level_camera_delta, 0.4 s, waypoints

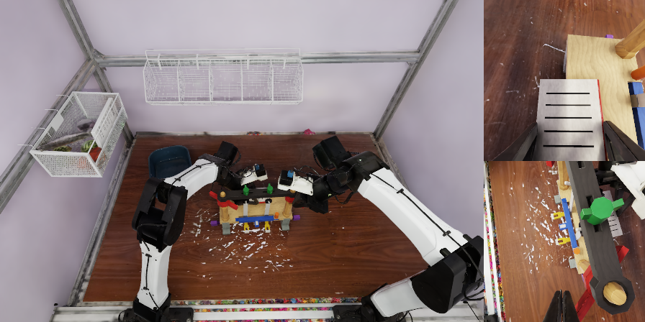R 157 667 383, -51 85 8, 17 1 99, 0. L 40 804 499, 69 72 -2, 10 -11 -99, 65. Camera 886, 0 78 63, 100 0 0

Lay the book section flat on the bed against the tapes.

R500500500500500500500 L502492493501502498488
